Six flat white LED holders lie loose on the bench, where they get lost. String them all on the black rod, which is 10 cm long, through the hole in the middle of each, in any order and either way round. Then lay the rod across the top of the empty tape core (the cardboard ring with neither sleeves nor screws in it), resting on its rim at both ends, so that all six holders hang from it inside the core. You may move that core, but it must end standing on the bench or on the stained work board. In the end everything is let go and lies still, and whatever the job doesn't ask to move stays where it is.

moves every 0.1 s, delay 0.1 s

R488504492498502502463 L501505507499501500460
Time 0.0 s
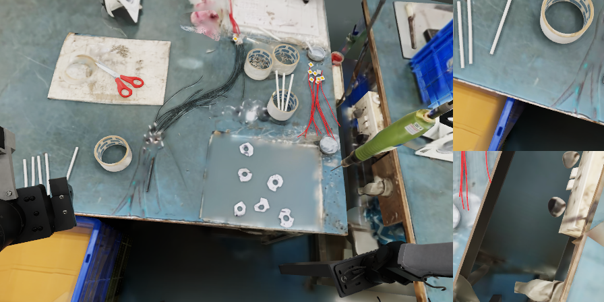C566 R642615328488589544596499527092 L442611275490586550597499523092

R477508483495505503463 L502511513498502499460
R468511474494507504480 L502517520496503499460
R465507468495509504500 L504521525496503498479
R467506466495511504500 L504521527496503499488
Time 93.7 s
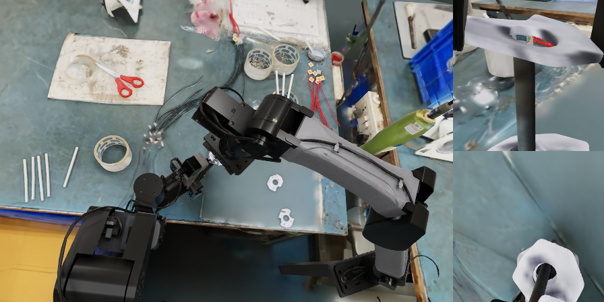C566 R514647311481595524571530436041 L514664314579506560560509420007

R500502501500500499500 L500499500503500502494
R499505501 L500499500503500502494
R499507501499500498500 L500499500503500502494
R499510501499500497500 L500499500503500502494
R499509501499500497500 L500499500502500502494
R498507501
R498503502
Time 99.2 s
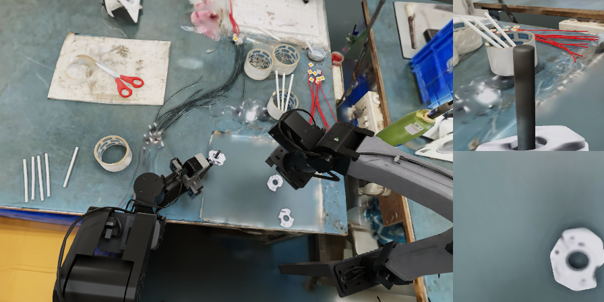C566 R555666309492598519576518438054 L514664314579507561560512421007

R503503501500499504500
R501502502500499504500
R501504501500499503500
R501506501499499502500
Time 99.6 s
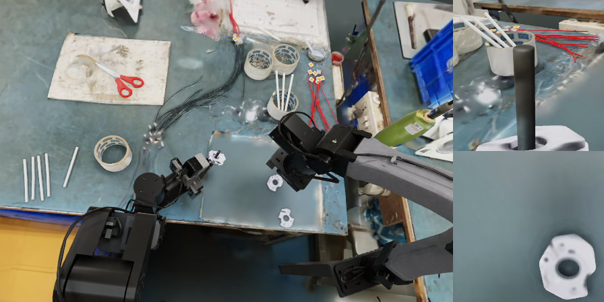C566 R556668309493598518576517438054 L514664314579507561560512421007

R502509501
R502508501498499501500
R502508501
R502507501
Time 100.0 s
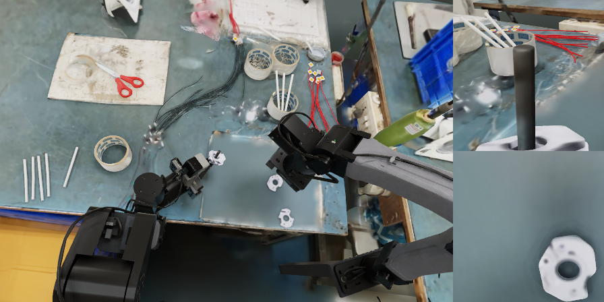C566 R556669309493598518577517438054 L514664314579507561560512421007

R502505501
R502504501
R502504501
R502504501
R501503501
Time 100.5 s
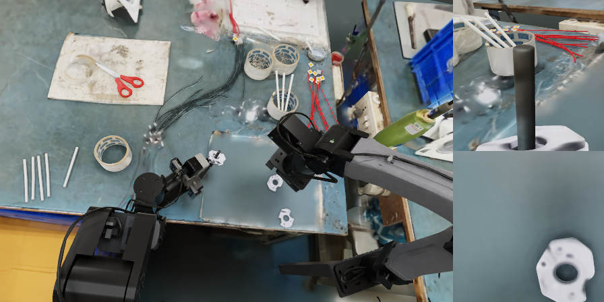C566 R556669309493598517577516438054 L514664314579507561560512421007

hold
hold
hold
hold
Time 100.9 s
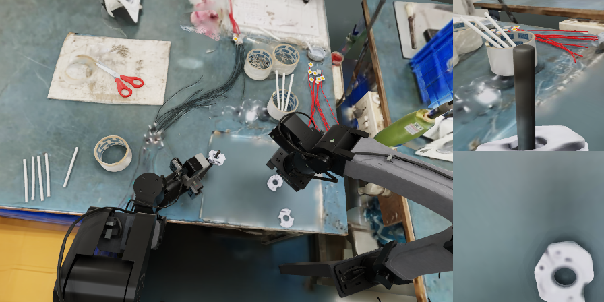C566 R556670309492598516577516438054 L514664314579507561560512421007

hold
hold
hold
R501502500
R501505500500500499500
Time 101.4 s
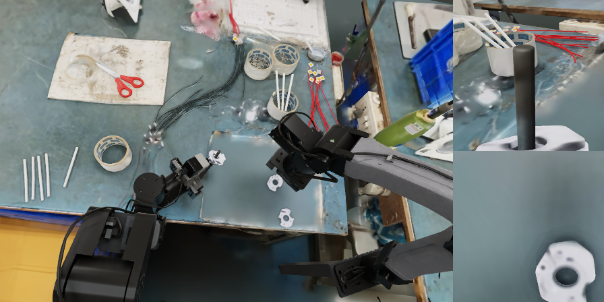C566 R556670309492598516577516438054 L514664314579507561560512421007

R501505500
R501506500499501498500
R501508500498501497500
R501509500498501497500
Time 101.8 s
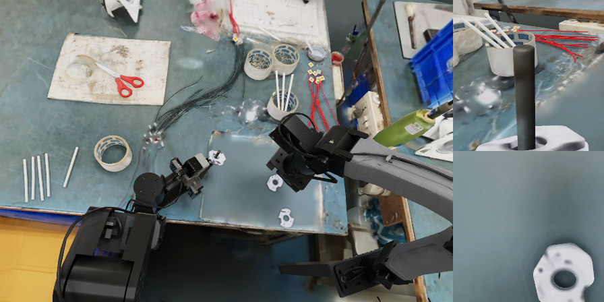C566 R557671309492598516577516438054 L514664314579507561560512421007

R502510500498501496500
R502509500498501497500
R502508501499501497500
R502508500499501497500
